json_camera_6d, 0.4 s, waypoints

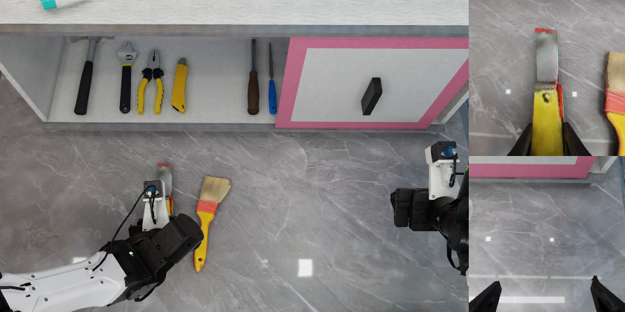R 342 77 796, 1 -18 98, 100 0 -1, 92. L -143 131 878, -3 -30 95, 100 -4 1, 32. Camera 879, -1 -42 -91
{"right": {"position": [0.342, 0.077, 0.796], "rotation": [-0.004, -0.985, -0.175, 1.000, -0.003, -0.006], "gripper": 0.092}, "left": {"position": [-0.143, 0.131, 0.878], "rotation": [-0.038, -0.954, -0.297, 0.999, -0.044, 0.013], "gripper": 0.032}}

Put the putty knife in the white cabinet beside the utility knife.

{"right": {"position": [0.342, 0.077, 0.796], "rotation": [-0.003, -0.985, -0.175, 1.000, -0.002, -0.005], "gripper": 0.093}, "left": {"position": [-0.133, 0.077, 0.827], "rotation": [-0.039, -0.954, -0.297, 0.999, -0.043, 0.005], "gripper": 0.012}}
